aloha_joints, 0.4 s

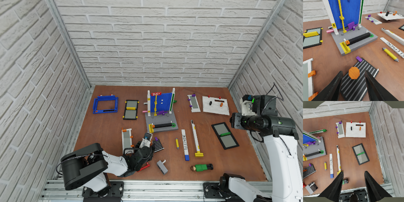R joints -7 61 78 -73 1 0, 247 -339 290, 55 -8 -83, -14 -99 0, 48. L joints -61 86 15 35 -32 -22, 229 77 58, 80 -34 -49, -38 -93 2, 49. Camera -121 68 897, 62 0 -78, 1 -100 1
[-1.057, 1.493, 0.255, 0.603, -0.562, -0.389, 0.55, -0.122, 1.067, 1.359, -1.270, 0.012, 0.003, 0.54]

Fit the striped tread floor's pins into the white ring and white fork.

[-1.044, 1.572, 0.267, 0.687, -0.554, -0.376, 0.54, -0.122, 1.067, 1.359, -1.270, 0.012, 0.003, 0.54]
